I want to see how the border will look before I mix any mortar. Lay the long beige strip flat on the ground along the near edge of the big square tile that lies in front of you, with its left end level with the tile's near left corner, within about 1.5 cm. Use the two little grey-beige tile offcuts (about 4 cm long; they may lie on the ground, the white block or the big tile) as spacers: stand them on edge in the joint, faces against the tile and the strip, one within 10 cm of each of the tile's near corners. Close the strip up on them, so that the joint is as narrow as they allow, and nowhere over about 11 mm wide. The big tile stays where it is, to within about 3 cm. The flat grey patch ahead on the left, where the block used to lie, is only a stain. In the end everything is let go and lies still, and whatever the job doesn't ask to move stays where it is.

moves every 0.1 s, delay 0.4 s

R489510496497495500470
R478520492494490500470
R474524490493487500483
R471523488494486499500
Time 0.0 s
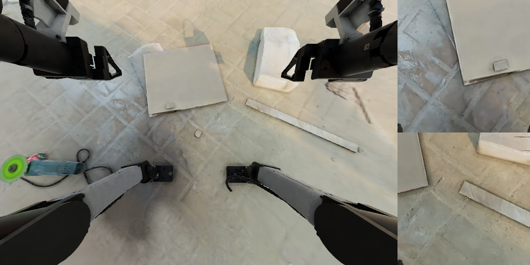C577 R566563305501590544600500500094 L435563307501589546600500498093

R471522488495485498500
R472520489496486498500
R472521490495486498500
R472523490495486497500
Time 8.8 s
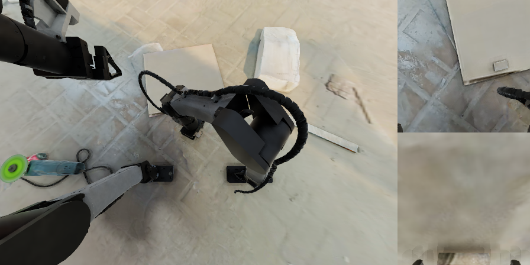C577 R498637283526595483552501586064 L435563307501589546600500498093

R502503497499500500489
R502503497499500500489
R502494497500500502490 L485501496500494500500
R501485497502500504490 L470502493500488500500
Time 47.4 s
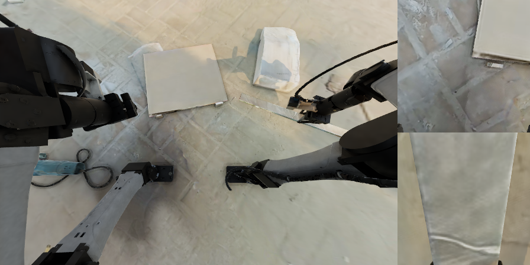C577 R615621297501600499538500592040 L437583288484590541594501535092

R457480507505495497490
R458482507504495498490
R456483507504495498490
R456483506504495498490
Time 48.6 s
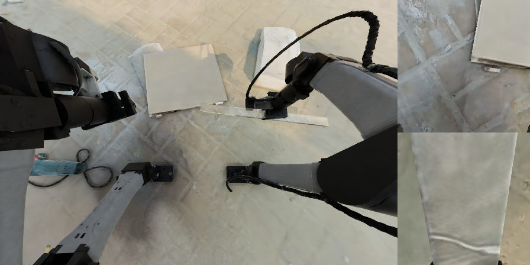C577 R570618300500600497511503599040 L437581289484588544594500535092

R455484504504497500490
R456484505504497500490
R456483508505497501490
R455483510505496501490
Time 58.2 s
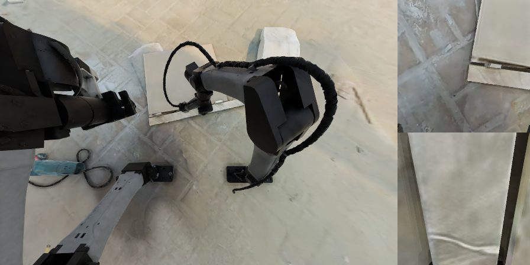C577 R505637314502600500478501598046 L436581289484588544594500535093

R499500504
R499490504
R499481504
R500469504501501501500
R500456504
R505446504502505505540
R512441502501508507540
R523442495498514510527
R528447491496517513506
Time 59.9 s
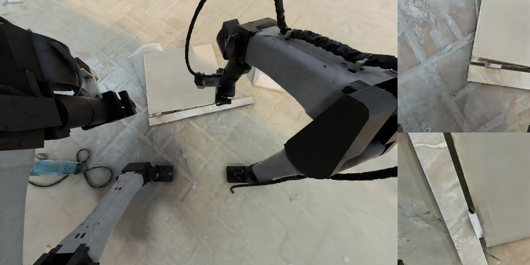C577 R522609320485599508510493599093 L436581289484588544594500535093

R522459487502520519500
R521459489503520519500
R510469489501513515500
R498479490500506511500
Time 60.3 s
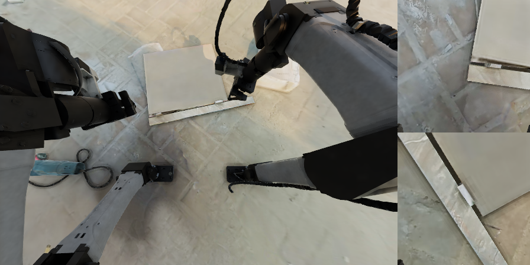C577 R534598320474595516534494594093 L436581289484588544594500535093

R490486491499501508500
R489488492500500507500
R489488493500500506500
R490488493500499506500
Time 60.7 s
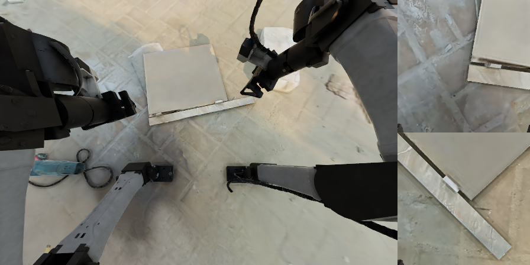C577 R544589319467591526553495585093 L436581289484588544594500535093

R490488493500499505500
R491488493500499505500
R490488493500499505500
R491488494500499505500
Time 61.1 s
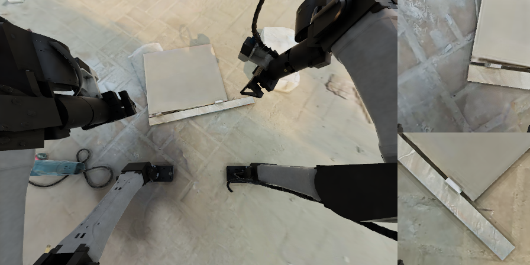C577 R544589319465590526554497584093 L436581289484588544594500535093

R491488494501499505500
R491488494501499505500
R490488494501499505500
R490488494501499505500
R490488494501499505500
R491488494501499505500
R491488494501499505500
R493489494500500504500
R493490495500500503500
R494490495500500503500
R494490496501500503500
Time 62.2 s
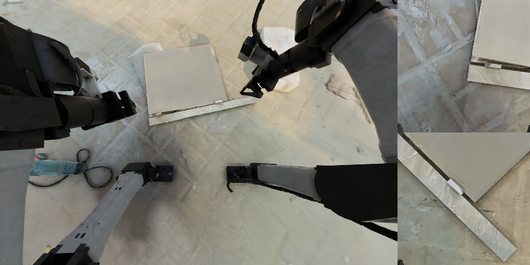C577 R543589318464590525554498584093 L436581289484588544594500535093

R494490496501499503500
R494490496501499503500
R494490496501499503500
R494490496501499503500
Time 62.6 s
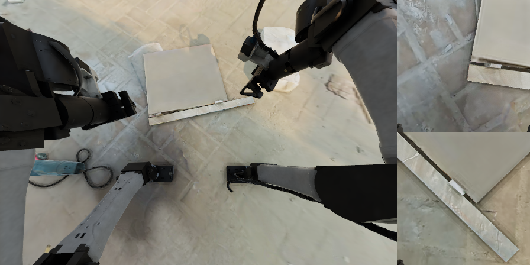C577 R543589318464590525554498584093 L436581289484588544594500535093

R494490496501499503500
R495490497
R496492498
R497496498
R498499499
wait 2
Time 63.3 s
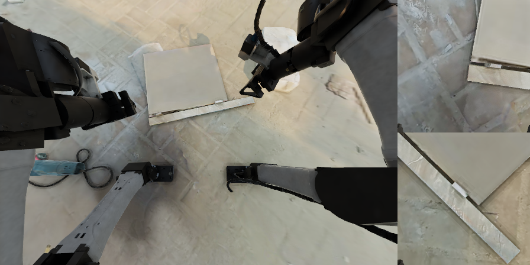C577 R542587317462589525553499584093 L436581289484588544594500535093

hold
hold
hold
hold
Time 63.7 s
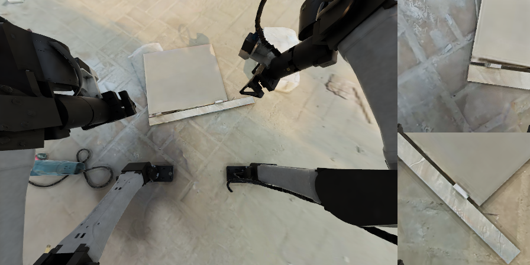C577 R542586317461589525553499585093 L436581289484588544594500535093

done
